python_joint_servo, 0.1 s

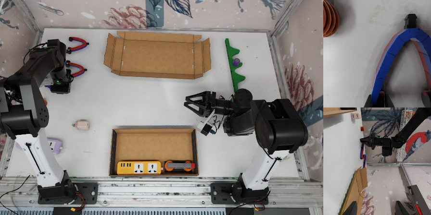R joints 5 114 32 81 -77 -93, 313 -119 120, 16 99 0, 1 0 100, 47. L joints 7 125 94 -57 -12 -86, 406 384 16, -1 21 -98, 100 5 0, 14. Camera -12 -4 847, 38 -2 -92, 0 -100 2
right.servo_j([0.079, 1.994, 0.552, 1.409, -1.349, -1.616])
right.gripper.move(0.047)
left.servo_j([0.123, 2.188, 1.637, -0.996, -0.207, -1.506])
left.gripper.move(0.014)

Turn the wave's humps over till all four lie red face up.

right.servo_j([0.070, 1.985, 0.560, 1.416, -1.342, -1.602])
right.gripper.move(0.048)
left.servo_j([0.124, 2.181, 1.644, -1.010, -0.207, -1.504])
left.gripper.move(0.000)
